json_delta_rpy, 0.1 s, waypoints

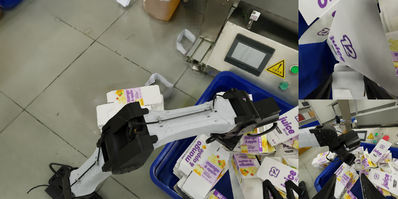R 269 -164 300, 70 66 -27, 61 -75 -27, 51. L 383 -10 103, 20 11 -97, 0 -99 -11, 63. Camera 59 -5 802, 37 28 -89, 61 -79 0

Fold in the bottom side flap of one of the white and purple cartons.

{"right": {"position": {"x": 0.1, "y": 0.2, "z": 0.7}, "rotation": {"roll": -0.2, "pitch": 0.3, "yaw": 0.2}, "grip": 0.47}, "left": {"position": {"x": -3.3, "y": 11.1, "z": 79.2}, "rotation": {"roll": 0.2, "pitch": -0.1, "yaw": 0.1}, "grip": 0.63}}
